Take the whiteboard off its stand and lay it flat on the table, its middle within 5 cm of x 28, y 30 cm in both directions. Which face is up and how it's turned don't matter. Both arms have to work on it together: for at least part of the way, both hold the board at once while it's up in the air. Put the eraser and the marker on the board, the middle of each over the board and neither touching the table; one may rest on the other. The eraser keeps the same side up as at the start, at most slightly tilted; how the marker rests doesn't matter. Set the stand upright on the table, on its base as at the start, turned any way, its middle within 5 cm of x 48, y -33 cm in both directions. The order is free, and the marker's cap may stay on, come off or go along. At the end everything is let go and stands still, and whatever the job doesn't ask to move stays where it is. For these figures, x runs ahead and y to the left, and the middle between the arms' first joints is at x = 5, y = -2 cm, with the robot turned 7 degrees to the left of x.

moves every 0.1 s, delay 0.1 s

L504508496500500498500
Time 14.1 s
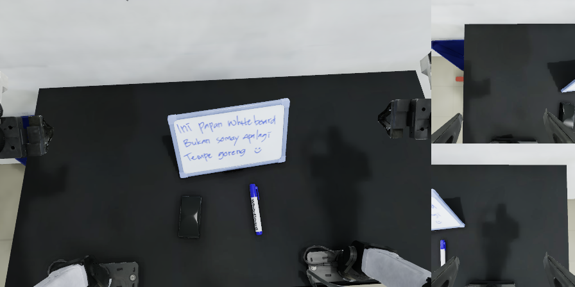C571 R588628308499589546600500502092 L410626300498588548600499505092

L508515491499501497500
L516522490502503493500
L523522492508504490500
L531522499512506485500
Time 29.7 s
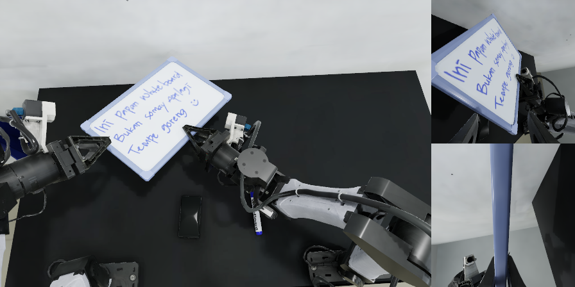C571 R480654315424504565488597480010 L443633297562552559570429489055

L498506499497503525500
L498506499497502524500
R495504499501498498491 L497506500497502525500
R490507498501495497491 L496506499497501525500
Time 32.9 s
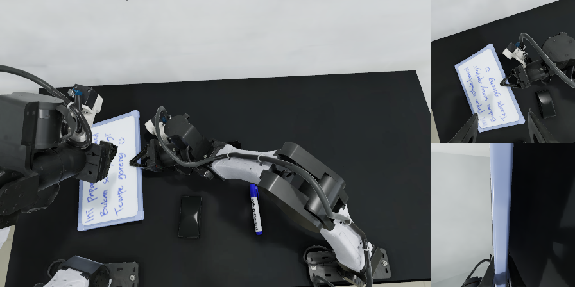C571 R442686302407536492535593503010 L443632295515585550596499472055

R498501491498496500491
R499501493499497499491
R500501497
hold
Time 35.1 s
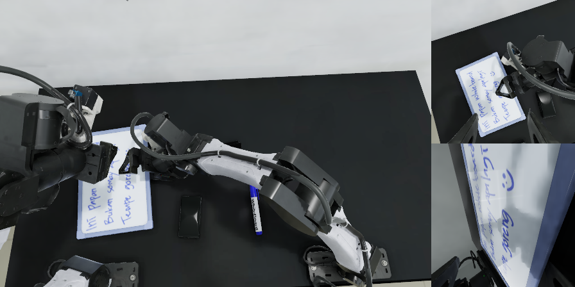C571 R444693296425564483564577503091 L443632295515585551596499472055

R527454522513503491500
R535455522515504489500
R529464521514504492500
R531471523516504491500
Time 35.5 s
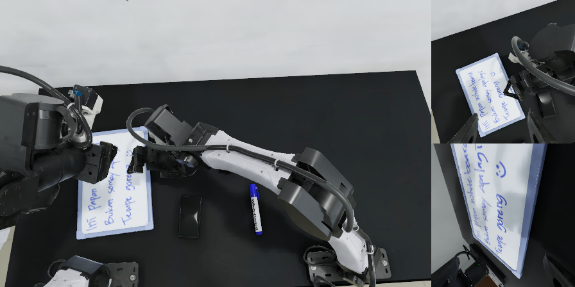C571 R453685296435574485575566506091 L443632295515585551596499472055

R538478523517505489500
R545478525519506487500
R548476526520506488500
R553483524520506485500
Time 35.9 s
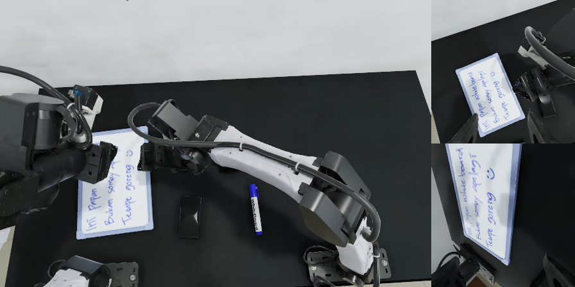C571 R463679298444582495582557512091 L443632295515585551596499472055

R557491522520506483500
R558495522519506482500
R559495522519507482500
R560494523520507482500
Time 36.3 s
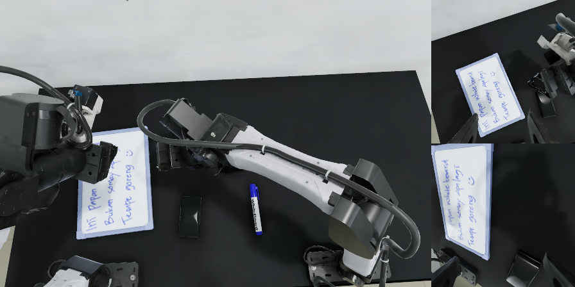C571 R476677301457590508589541517091 L443632295515585551596499472055

R562494522520507481500
R563496521520507480500
R563498521519507480500
R549499518515506484500
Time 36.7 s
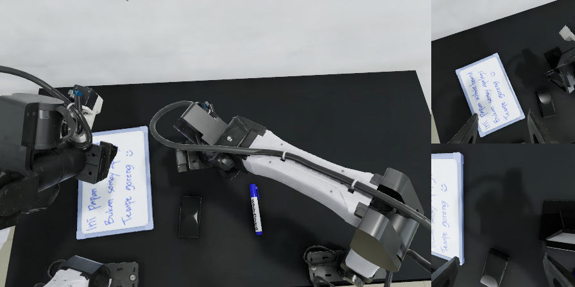C571 R490676303472593522595524518091 L443632295515585551596499472055

R546503517514505485500
R545506515513505486500
R545507514512505487500
R536501514511504490500
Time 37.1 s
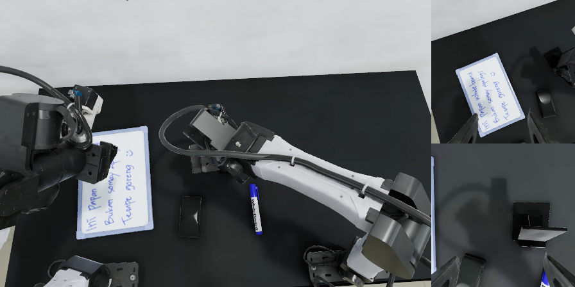C571 R499679305484594530598511518091 L443632295515585551596499472055

R530502513510504492500
R525504512509504494500
R525507511508504494500
R524506510507504494500
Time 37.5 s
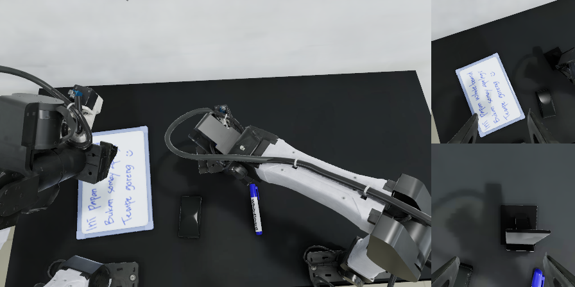C571 R502681306487593534598507518091 L443632295515585551596499472055

R523505510507503494500
R522505510507503495500
R523506509507503495500
R523505509506504494500
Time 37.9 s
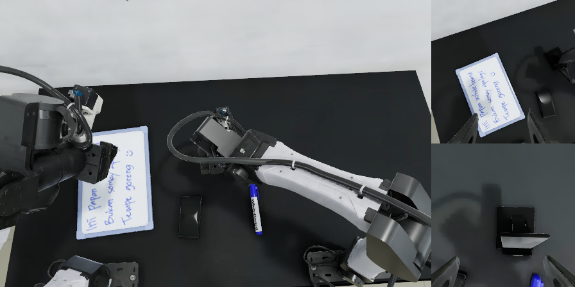C571 R503684307489593536598505518091 L443632295515585551596499472055

R522501508506504495500
R520499509506504496500
R519499508505504496500
R519498508505503496500
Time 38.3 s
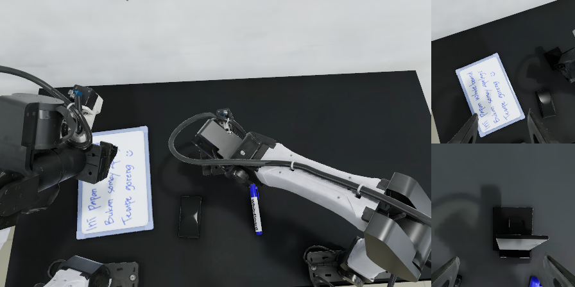C571 R504685307490592537598504518091 L443632295515585551596499472055

R519497508505503496500
R519497508505504496500
R515496506504503497500
R509497504503502498500
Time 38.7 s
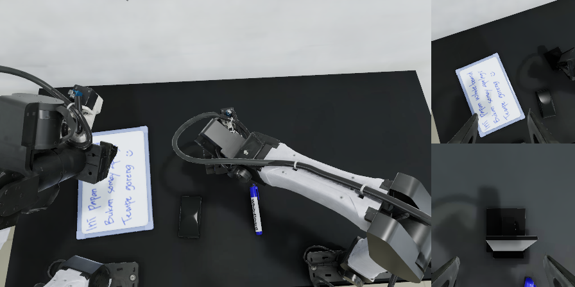C571 R508684308493591540599501516091 L443632295515585551596499472055

R505499502
R502500501
hold
hold
